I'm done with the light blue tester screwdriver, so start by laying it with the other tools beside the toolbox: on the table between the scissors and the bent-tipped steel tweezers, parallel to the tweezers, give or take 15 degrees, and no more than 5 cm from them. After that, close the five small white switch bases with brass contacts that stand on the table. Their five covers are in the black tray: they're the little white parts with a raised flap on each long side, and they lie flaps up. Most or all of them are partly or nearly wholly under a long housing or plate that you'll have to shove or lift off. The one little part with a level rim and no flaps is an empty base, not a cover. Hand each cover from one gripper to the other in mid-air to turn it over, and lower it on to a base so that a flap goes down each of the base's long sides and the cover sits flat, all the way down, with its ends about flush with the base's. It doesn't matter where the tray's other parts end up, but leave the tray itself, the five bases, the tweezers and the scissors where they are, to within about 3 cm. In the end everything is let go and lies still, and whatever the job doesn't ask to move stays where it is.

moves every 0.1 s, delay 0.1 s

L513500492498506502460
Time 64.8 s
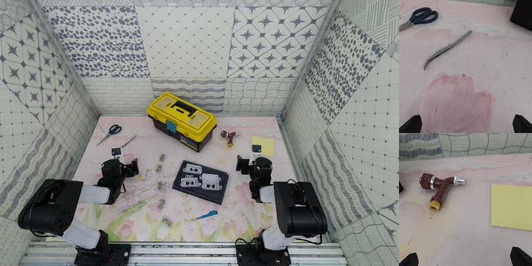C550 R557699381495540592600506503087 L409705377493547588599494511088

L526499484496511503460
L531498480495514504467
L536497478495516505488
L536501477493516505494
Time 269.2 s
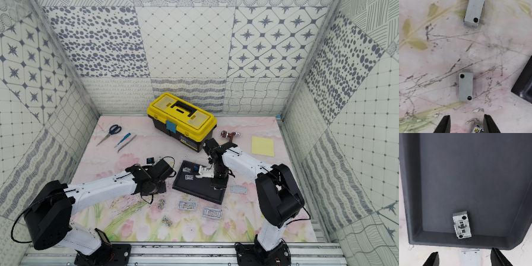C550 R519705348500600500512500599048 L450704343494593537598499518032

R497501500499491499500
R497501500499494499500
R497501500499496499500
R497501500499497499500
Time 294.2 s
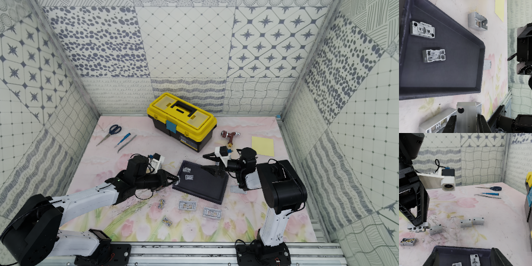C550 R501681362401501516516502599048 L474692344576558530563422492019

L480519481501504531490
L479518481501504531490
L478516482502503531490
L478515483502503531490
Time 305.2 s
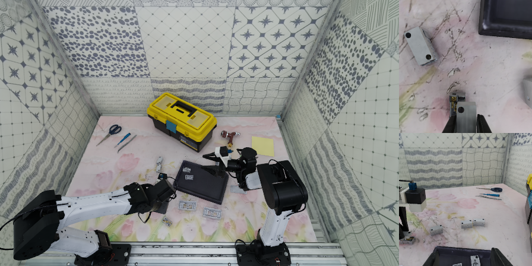C550 R501680362401501515515501599048 L459708327507593535597502476019

L491502488495498520490
L489501488495497521490
L488502492497498517490
L486503495498498512490
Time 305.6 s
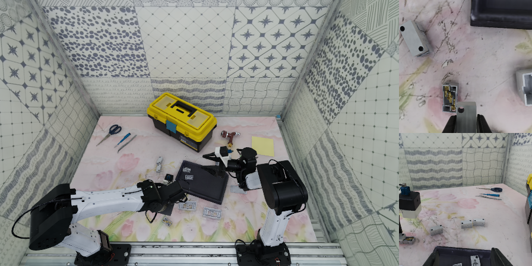C550 R501680362401501515515501599048 L461707325494595531596513477019

L485504497499498509490
L488504498500499507490
L491504500501500506490
L492504501501500505490
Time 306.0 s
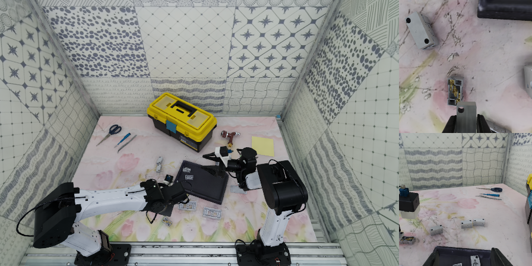C550 R501680362401501515515501599048 L459707324491595530596516478019

L494504500501500505490
L495504500500500504490
L497503499
hold
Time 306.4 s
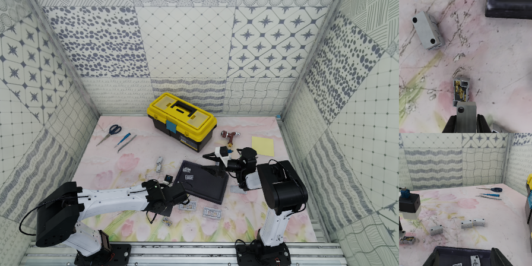C550 R501680362401501515515501599048 L457708324487594530595521478019

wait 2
L497502503500502499490
L494504507500503498490
L493505509501504498490
L495505509501504498490
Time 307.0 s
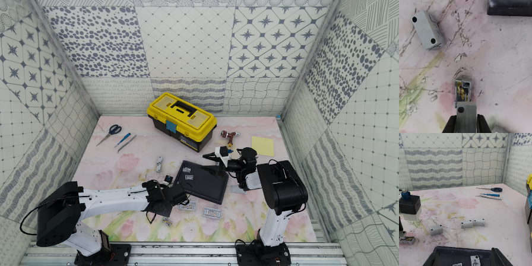C550 R501680362401501515515501599048 L456709324486594530595522477019

L499504508501504496490
L500504508502503496490
L500504506501502496490
L501503505501502496490
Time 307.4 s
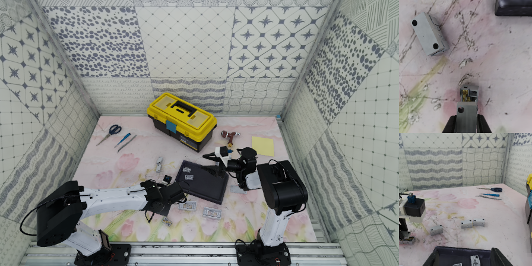C550 R501680362401501515515501599048 L454712326486594531594522475019

L502502504501502496490
L502503503501501497490
L502501502501501497490
L502501502
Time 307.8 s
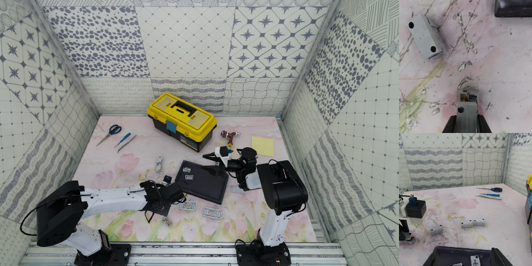C550 R501680362401501515515501599048 L455713327487594531594522474019

hold
hold
hold
hold
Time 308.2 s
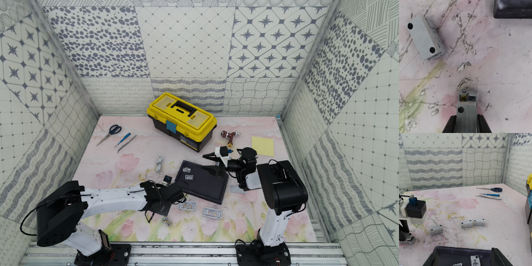C550 R501680362401501515515501599048 L455713327488594532594521474019

hold
L500498501
hold
hold
